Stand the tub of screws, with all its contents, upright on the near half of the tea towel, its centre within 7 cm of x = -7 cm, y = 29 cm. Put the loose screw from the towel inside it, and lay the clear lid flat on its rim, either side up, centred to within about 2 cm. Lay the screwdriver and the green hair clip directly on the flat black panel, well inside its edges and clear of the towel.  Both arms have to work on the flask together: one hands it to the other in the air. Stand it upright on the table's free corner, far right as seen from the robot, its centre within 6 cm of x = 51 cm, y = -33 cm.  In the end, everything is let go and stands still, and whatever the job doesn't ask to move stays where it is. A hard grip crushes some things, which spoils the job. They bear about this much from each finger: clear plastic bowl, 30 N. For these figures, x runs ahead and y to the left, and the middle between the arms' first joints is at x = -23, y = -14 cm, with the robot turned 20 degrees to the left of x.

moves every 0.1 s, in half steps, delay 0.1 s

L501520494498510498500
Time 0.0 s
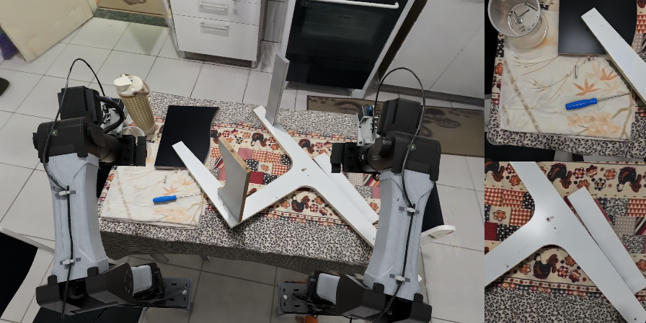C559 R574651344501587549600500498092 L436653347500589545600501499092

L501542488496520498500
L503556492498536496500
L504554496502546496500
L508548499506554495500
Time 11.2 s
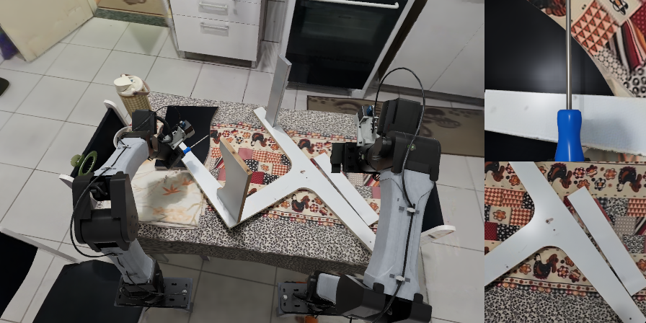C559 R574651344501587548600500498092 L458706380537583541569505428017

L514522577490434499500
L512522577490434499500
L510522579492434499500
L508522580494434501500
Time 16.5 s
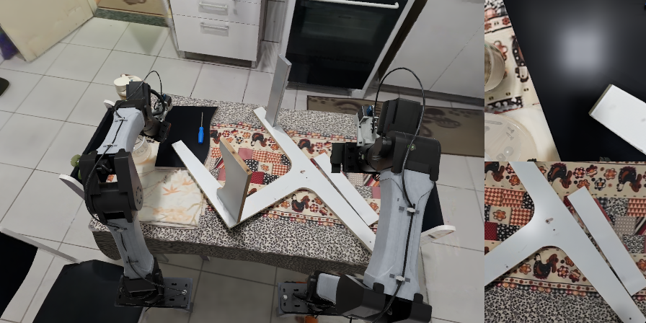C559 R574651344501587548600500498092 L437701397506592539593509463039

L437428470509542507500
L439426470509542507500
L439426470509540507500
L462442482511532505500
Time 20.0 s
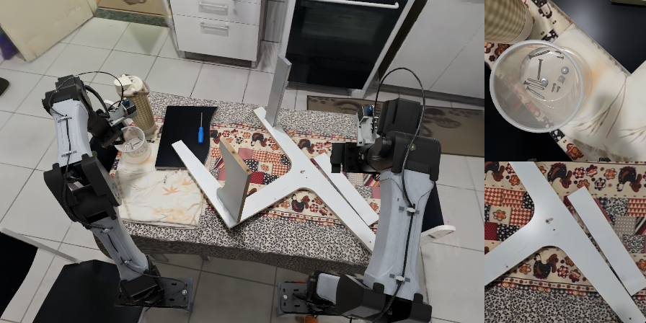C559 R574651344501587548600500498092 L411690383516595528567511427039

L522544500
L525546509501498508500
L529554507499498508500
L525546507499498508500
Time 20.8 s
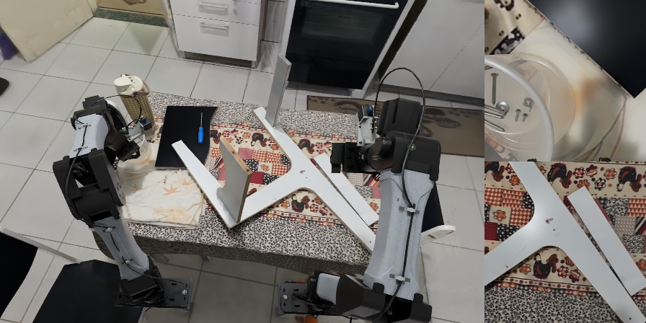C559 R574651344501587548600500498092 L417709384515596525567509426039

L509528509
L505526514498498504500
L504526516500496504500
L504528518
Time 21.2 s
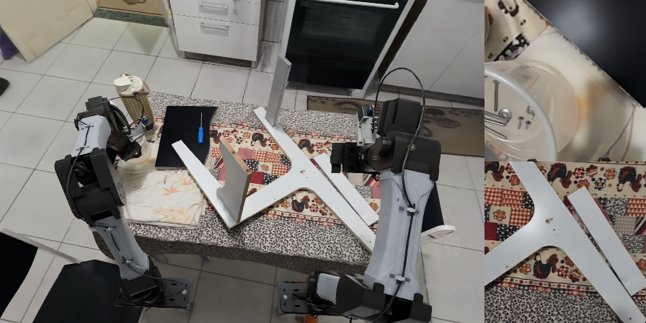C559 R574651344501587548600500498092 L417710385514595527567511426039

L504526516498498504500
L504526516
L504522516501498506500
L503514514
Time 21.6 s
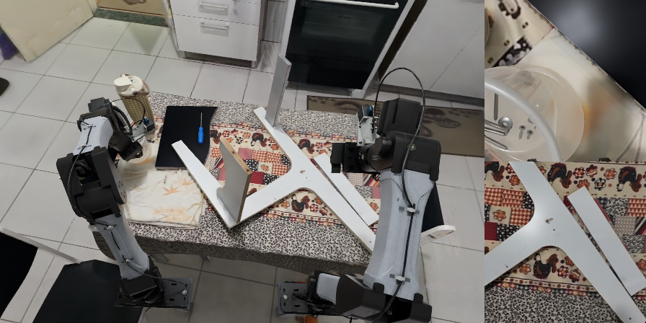C559 R574651344501587548600500498092 L417713387514595527567511427039

L505512508
L505510506
L503508506
L503508506
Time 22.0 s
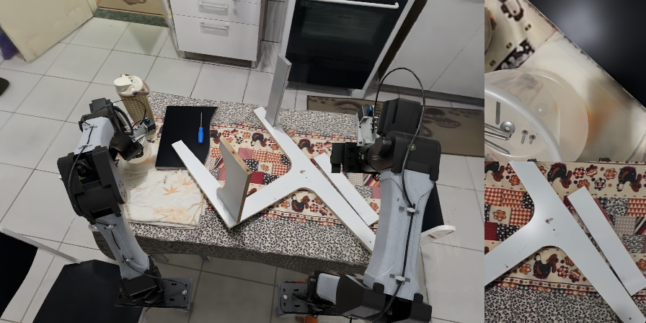C559 R574651344501587548600500498092 L417714388513595528567512427039

L502508504
L500508502
L500508500
L500506500
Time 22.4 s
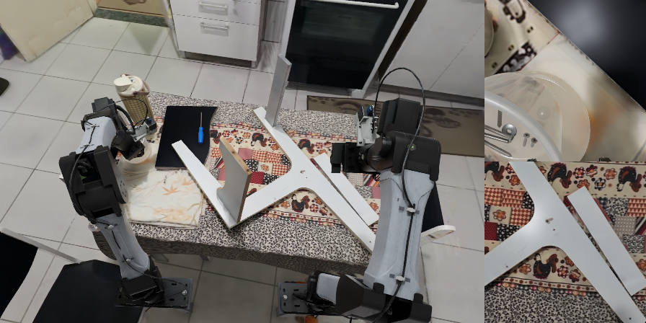C559 R574651344501587548600500498092 L418714388511595528567514427039

hold
hold
hold
L502500500500500498467
L500500500500500498467
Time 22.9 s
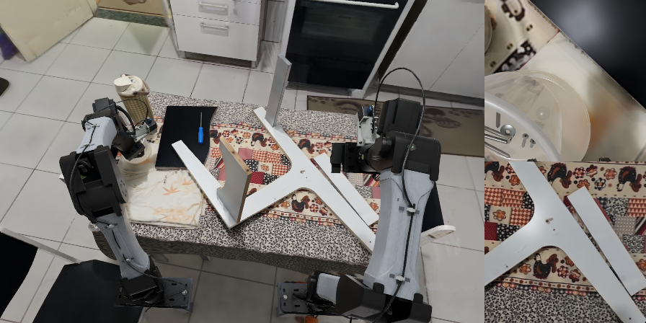C559 R574651344501587548600500498092 L417715388511595528567514427030

L500500500500500498485
hold
hold
hold
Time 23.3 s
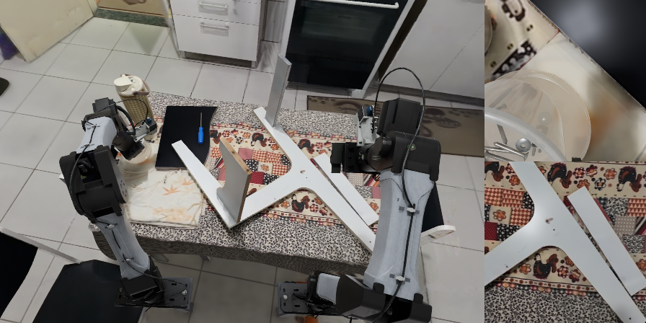C559 R574651344501587548600500498092 L417715388511595528567514427006

L499470508
L496440519504500498500
L498434516504500498500
L499436512504500498500
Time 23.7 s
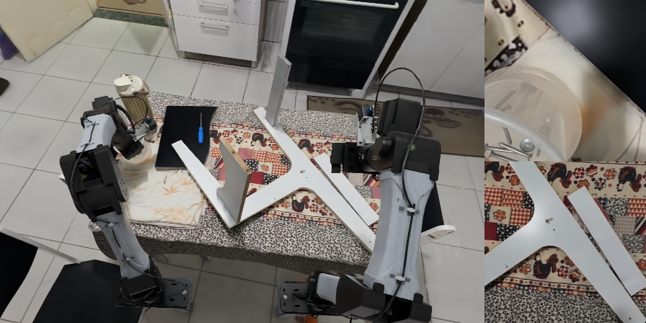C559 R574651344501587548600500498092 L418713387513596524568509427006

L501456506
L499470510
L497476514508502499500
L499478512506502499500
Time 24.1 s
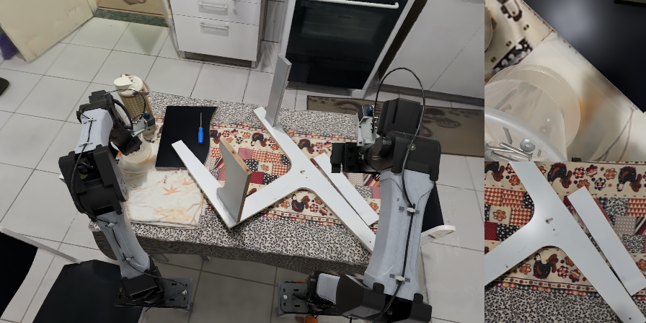C559 R574651344501587548600500498092 L418709387514597522568507427006

L499478512506502499500
L499476514508500499500
L499480512508500499500
L501486506
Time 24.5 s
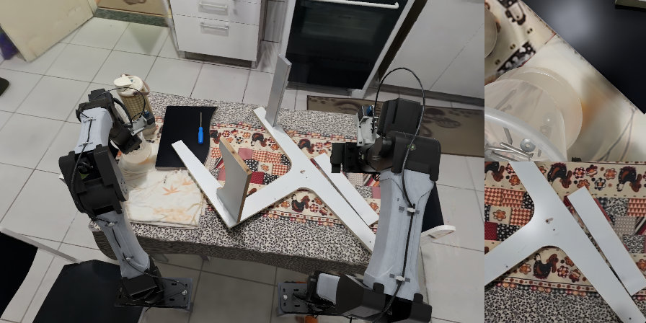C559 R574651344501587548600500498092 L418708388514596523568508427006

L500488504
L498488504
L498488504
L498490504
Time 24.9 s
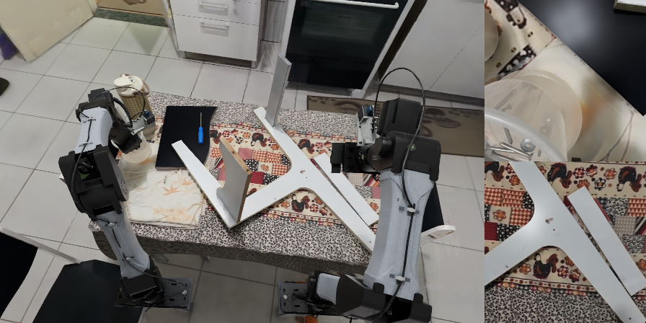C559 R574651344501588548600500498092 L418707388515596524568508427006

L498492502
L498492502
L498492502
L498492500
L498492500
L498494500
L500492500
L498494500
L500496500
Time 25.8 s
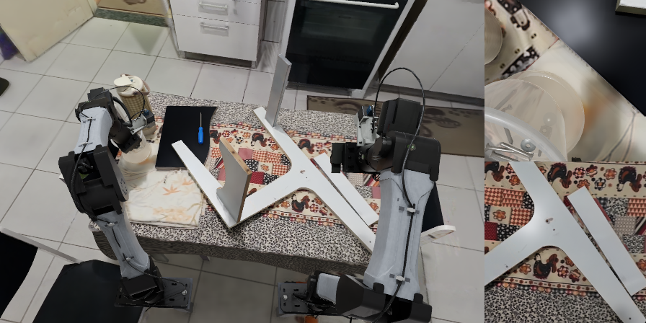C559 R574651344501588548600500498092 L418706389515596525568509427006

hold
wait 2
L501488474502500502500
L505474447506500503500
L510482419
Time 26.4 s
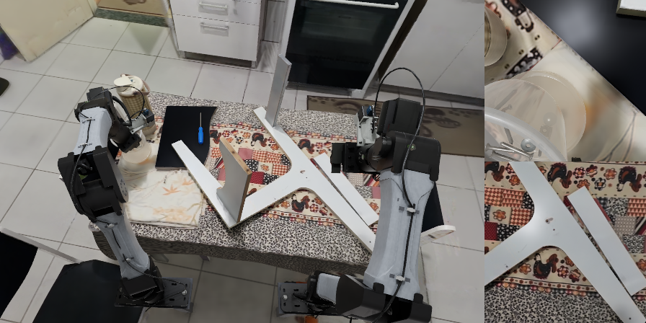C559 R574651344501588548600500498092 L419704388514595527568511427006

L509502409498500498500
L508526405492500497500
L510540404487502495500
L512538404489502495500
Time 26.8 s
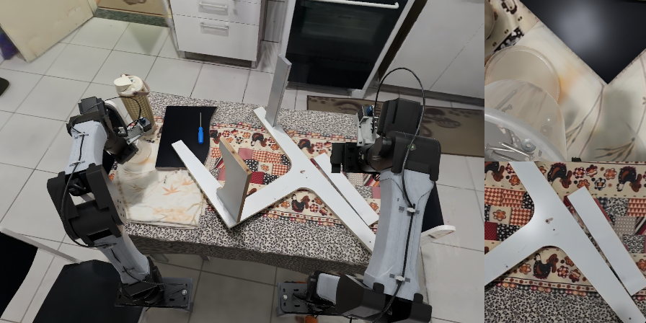C559 R574651344501588548600500498092 L420700375512594531569514429006

L512530406492502497500
L512528406492502497500
L513528408492502497500
L513532408491502495500
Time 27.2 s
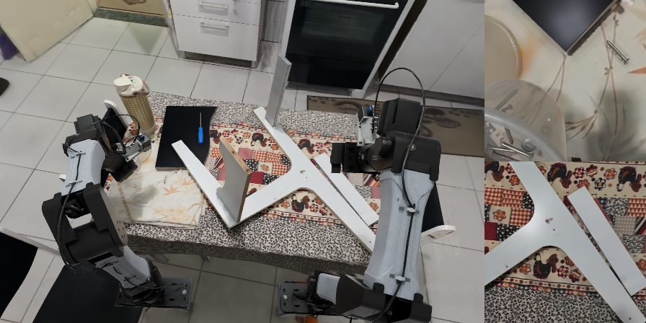C559 R574651344501588548600500498092 L421701361512595530569513429006

L514532406491504495500
L515544414487504493500
L518552426485504491500
L520556438483504490500
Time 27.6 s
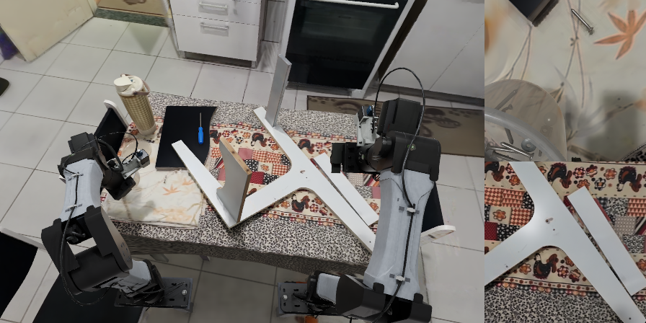C559 R574651344501588548600500498092 L422703348513595529570512429006

L519552446483504490500
L515544454487504491500
L514540458487502493500
L513534467489502493500
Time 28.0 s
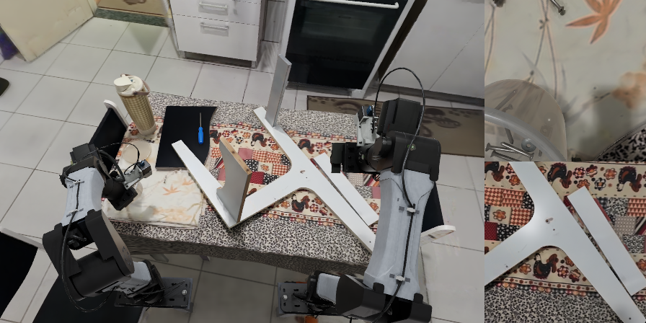C559 R574651344501588548600500498092 L424708342515596524570507428006

L508534477491502495500
L503536486494502497500
L503538488496502496500
L505540485494502497500
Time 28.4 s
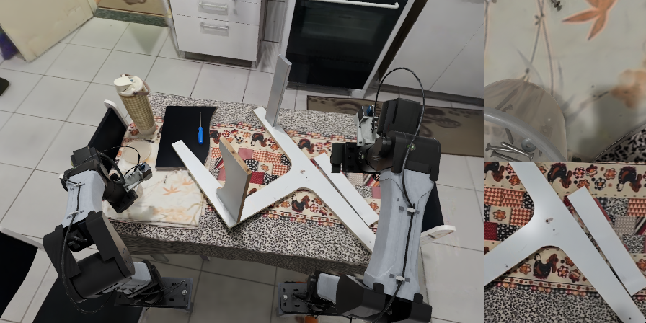C559 R574651344501588548600500498092 L423709341515596525569508429006

L504542483493502495500
L506538483491502495500
L510536479489502493500
L512534479489502493500
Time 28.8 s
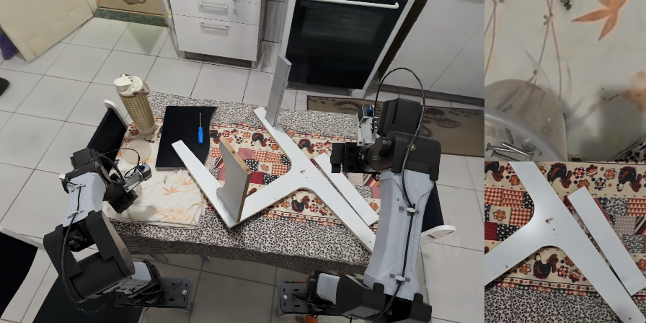C559 R574651344501588548600500498092 L422710342513595528569511429006

L512534479489502493500
L510532479489502493500
L510532479489502493500
L508526483489502495500
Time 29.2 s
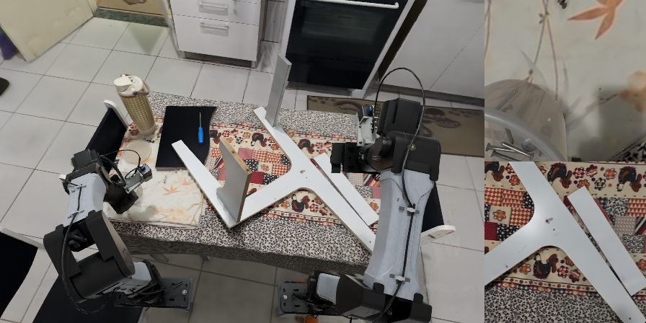C559 R574651344501588548600500498092 L423712341514595527569510428006

L507520489491502495500
L503510494
L502504496
hold
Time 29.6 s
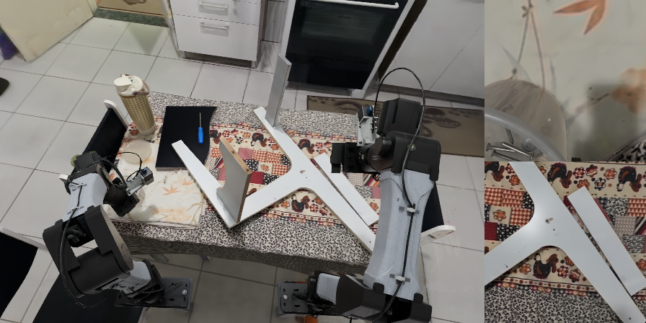C559 R574651344501588548600500498092 L424714340516596523569506428006

hold
hold
hold
hold
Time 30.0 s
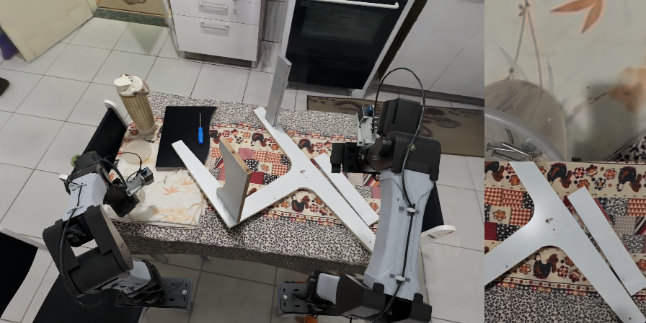C559 R574651344501588548600500498092 L424714340517596523569505427006

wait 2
L500500502500500502531
L500500502502500502531
L500500500500500502517
hold
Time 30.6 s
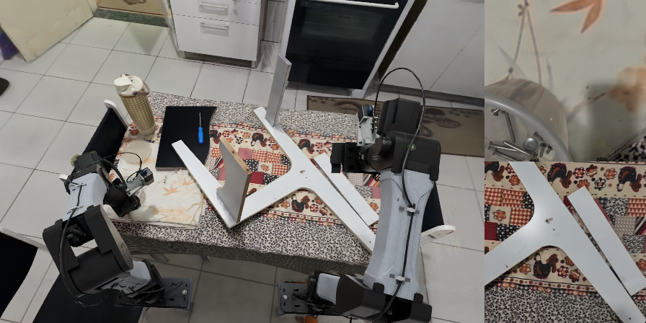C559 R574651344501588548600500498092 L424714340517596522569505427036

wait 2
L495458511504500504500
L490416519509500505500
L494400539507488507500
L502404558507476509500
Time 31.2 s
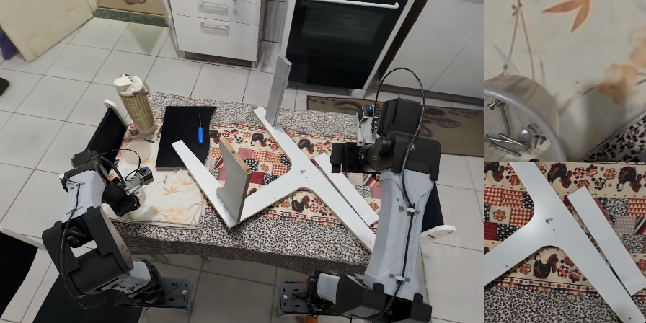C559 R574651344501588548600500498092 L424709339518596521569503428036

L516442559497462506500
L522472556488452505500
L522492554484446506488
L519500552483442506488
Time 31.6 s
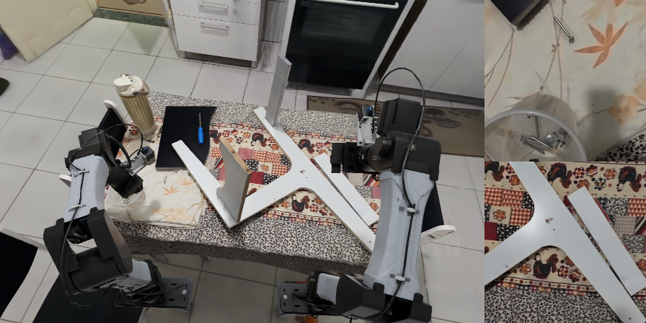C559 R574651344501588548600500498092 L428700348514596523575505435036

L518496554483440506493
L518494556483440506500
L518494558485440508500
L516496557487444509500
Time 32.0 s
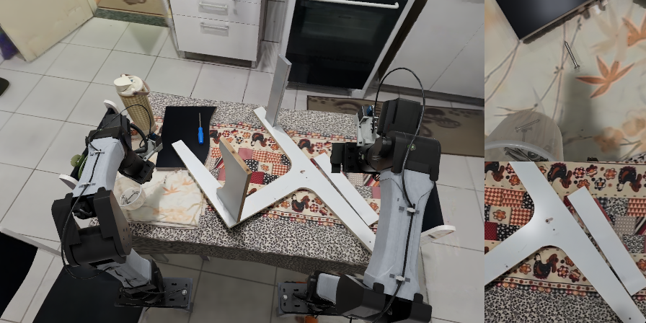C559 R574651344501588548600500498092 L434701356508599513590498457025

L507494544491456509500
L504494536493462509500
L503492534495466509500
L505494534495470507500
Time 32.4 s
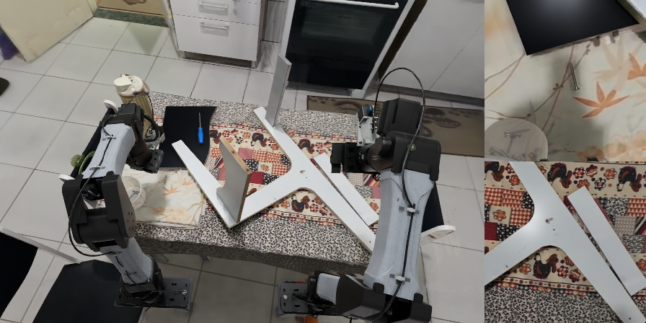C559 R574651344501588548600500498092 L437702362505600508596497474025

L505496530495474507500
L500496524497480506500
L500500518497482506500
L501504514495484507500
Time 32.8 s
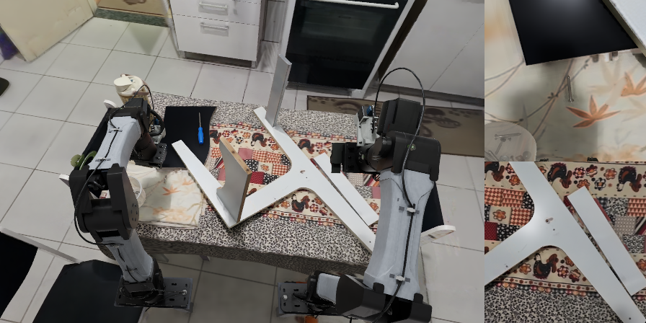C559 R574651344501588548600500498092 L440702366504600505599497486025

L503508512491484507500
L503508510491484507500
L499504512495488509500
L495498511499492508500
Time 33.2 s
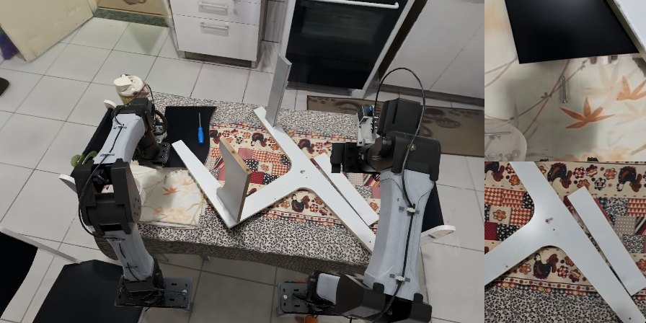C559 R574651344501588548600500498092 L441704366504600500600496492025

L493494511501494508500
L493494511501496508500
L493494511501498506500
L493496511501498506500
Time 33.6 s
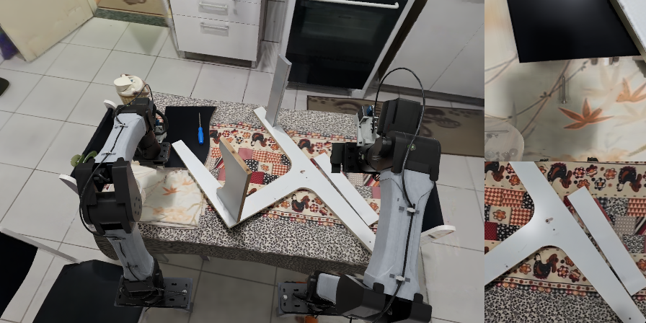C559 R574651344501588548600500498092 L441704366503600499600497496025

L495498507
L496500502
hold
hold
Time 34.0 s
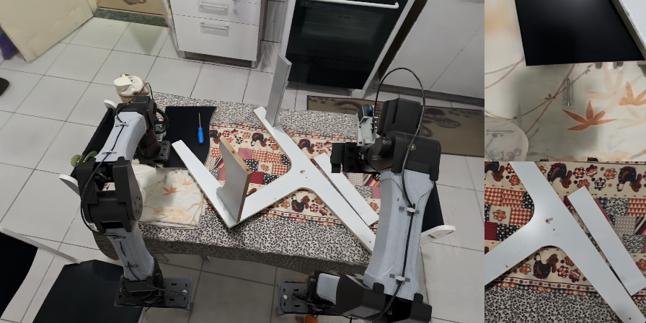C559 R574651344501588548600500498092 L441704367501600500600499496025

hold
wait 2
L503522490510500499500
L504542477518498500500
L504564461516496498500
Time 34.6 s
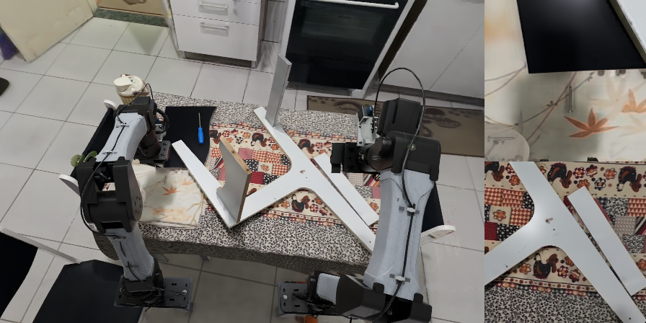C559 R574651344501588548600500498092 L440707368500600503600500496025

L504558463516496498500
L503544474514496499500
L504540477510496497500
L503532486512498497500
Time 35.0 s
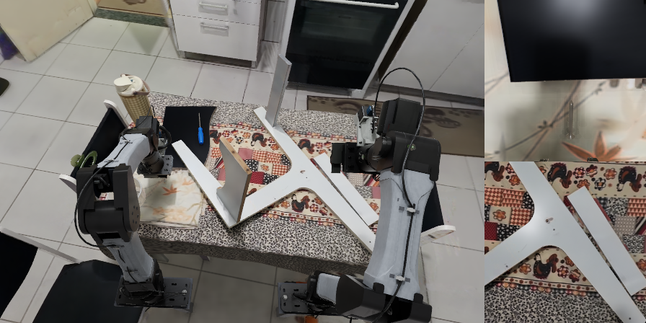C559 R574651344501588548600500498092 L441718365500599511600501498025

L503526488512498497500
L503520486510498499500
L503508488508498497500
L501504494506498497500
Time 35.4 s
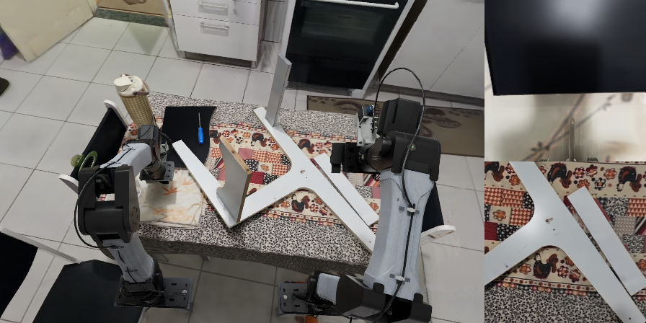C559 R574651344501588548600500498092 L441724364499599515600501499025

L502502502506498497500
L502504504506500497500
L502508504506500497500
L502514502
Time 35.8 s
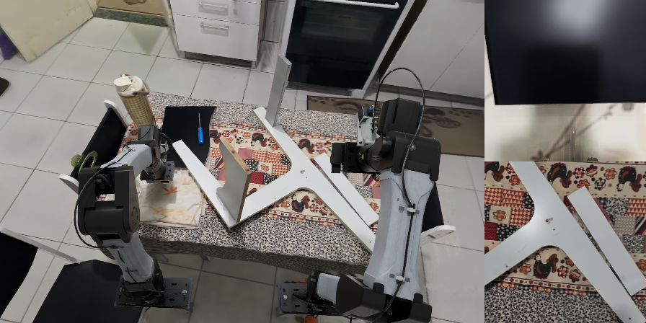C559 R574651344501588548600500498092 L441724366499598519600501500025

L502518498
L503518492
L503514490
L503510490
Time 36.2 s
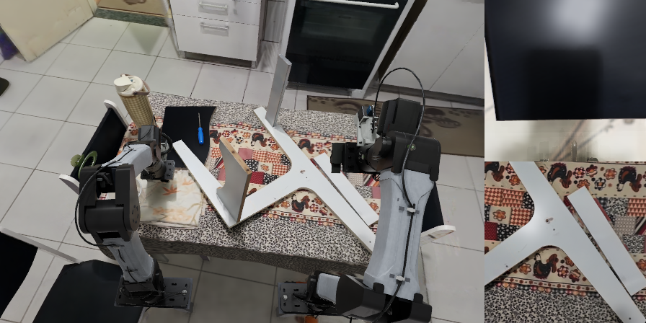C559 R574651344501588548600500498092 L441725367499598520600501500025

L503510490
L503510490
L503510490
L503508490
L503506492
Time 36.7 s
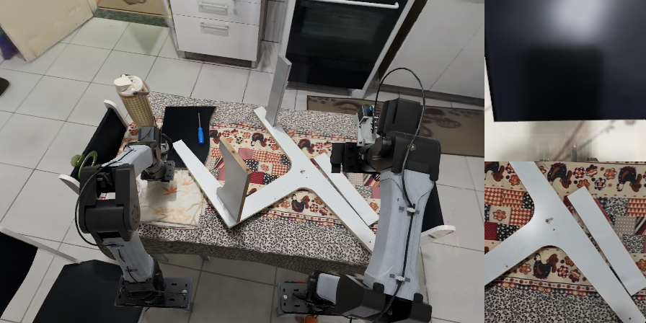C559 R574651344501588548600500498092 L441726367499598520600501500025

L503504494
L503504494
L503504494
L505504493
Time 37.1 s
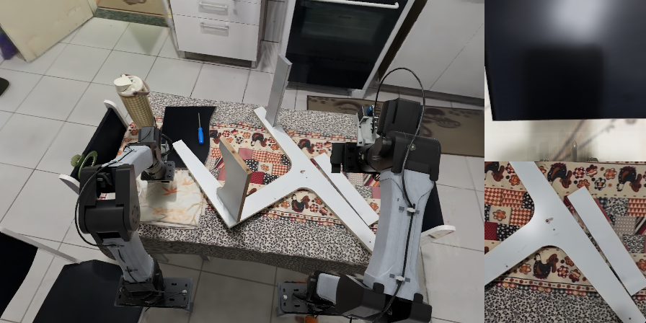C559 R574651344501588548600500498092 L441726367499598520600501500025

L506504495
L506504495
L504502496
L504502496
L504502496
L504502496
L504502496500500498494
L506502495500500498494
L504504496498500498488
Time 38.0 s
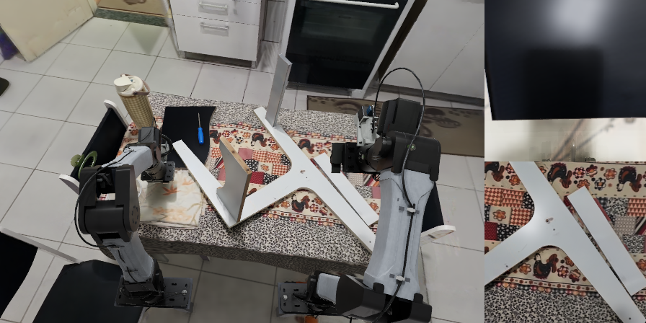C559 R574651344501588548600500498092 L441726367499598521600501500022

L502504496498500500489
L502502498498500500491
L502504498498500500494
L500504498498500500495
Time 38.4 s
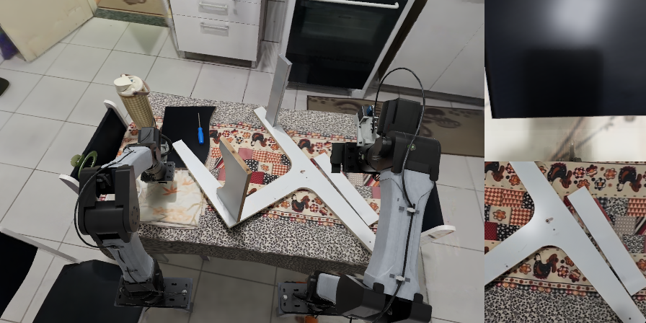C559 R574651344501588548600500498092 L441726367499598521600501500005

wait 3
L500502498498500500504
L498454502504500500500
L499404508510500501500
L498392500508500501500
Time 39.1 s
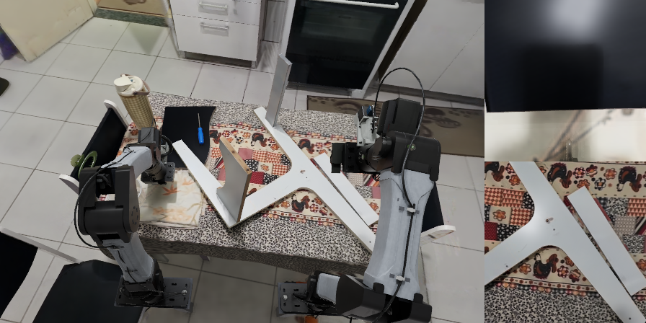C559 R574651344501588548600500498092 L442726364501599516600499499002

L493386515517500504500
L491410527519498506500
L491436531519498506500
L490448535519498506500
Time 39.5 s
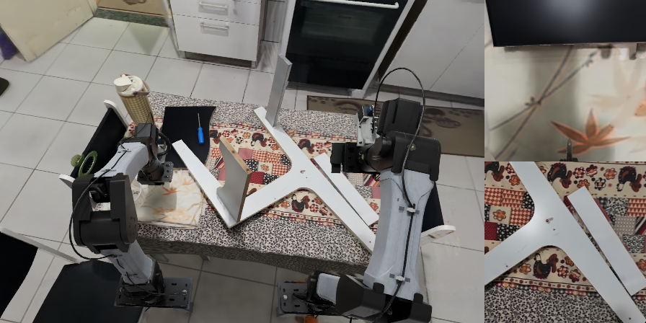C559 R574651344501588548600500498092 L442717359503599511600497499002

L489450533519498506500
L490450535521500508500
L490450535521500508500
L487458529517498506500
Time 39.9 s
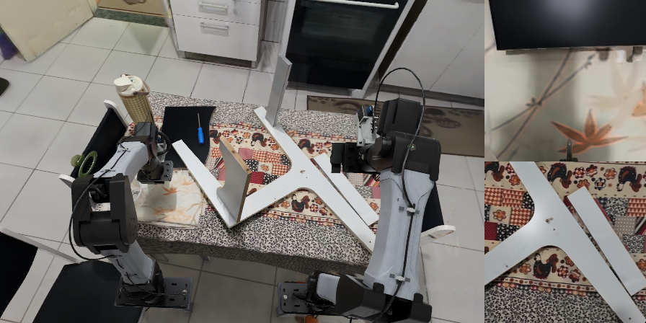C559 R574651344501588548600500498092 L442715360503599513600497499002

L490472521513498507500
L493490509505500506500
L494498501
L494500501
